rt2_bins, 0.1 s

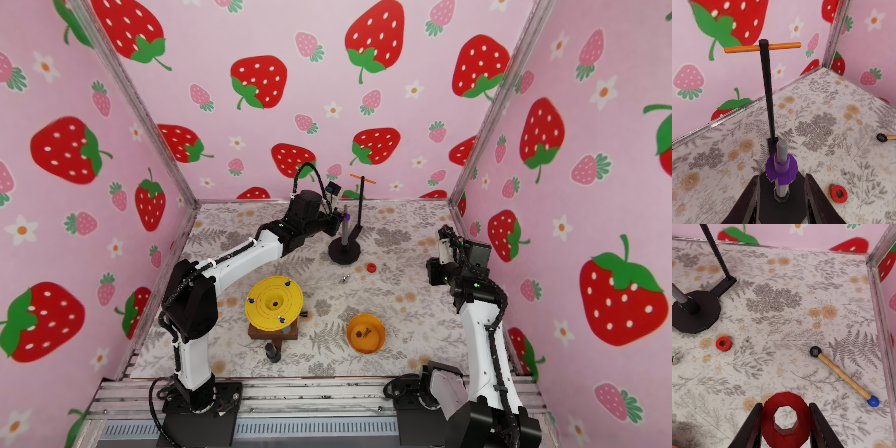R 295 -342 211, 74 7 -67, 9 -100 0, 34. L 456 -68 253, 69 -57 -44, -63 -77 1, 33. Camera -126 -56 898, 64 0 -77, -1 -100 -1

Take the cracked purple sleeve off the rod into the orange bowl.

0 127 126 127 128 128 127 179 128 128 128 128 128 128 166
